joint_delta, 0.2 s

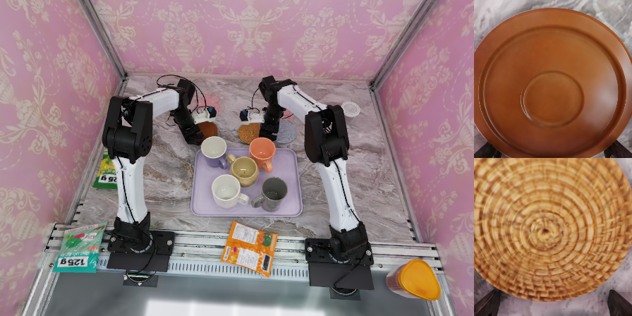R joints 25 142 119 -63 -7 -61, 441 -84 13, 1 14 -99, 99 -10 0, 90. L joints -11 124 89 -48 8 49, 415 199 14, 8 -15 -98, -87 -49 1, 85. Camera -151 -1 841, 49 3 -87, 5 -100 0

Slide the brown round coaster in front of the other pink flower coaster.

R499490474522488495499 L492494510505521487501
